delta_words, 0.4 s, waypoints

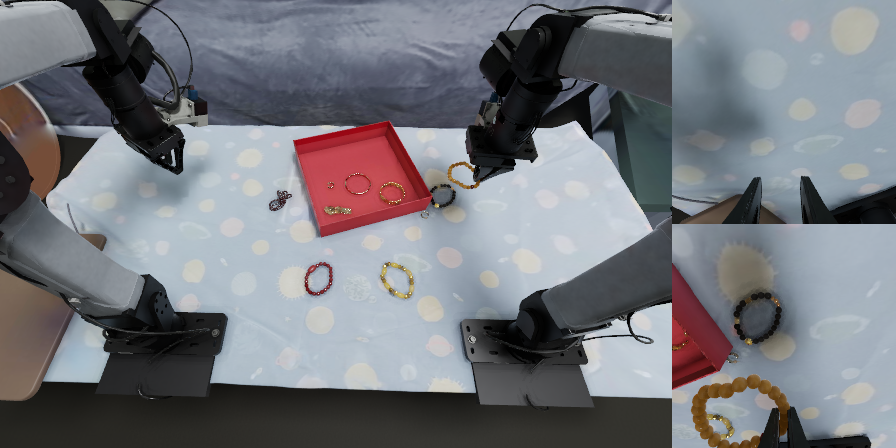R 272 429 352, 1 100 -2, 99 -1 -12, 7. L -320 428 379, 0 100 -3, 81 -1 -58, 30. Camera 548, 0 87 50, 100 0 0

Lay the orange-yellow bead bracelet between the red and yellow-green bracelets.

R left 138 up 7 near 93 ccw 28 close 7 L right 0 tipaway 0 open 1
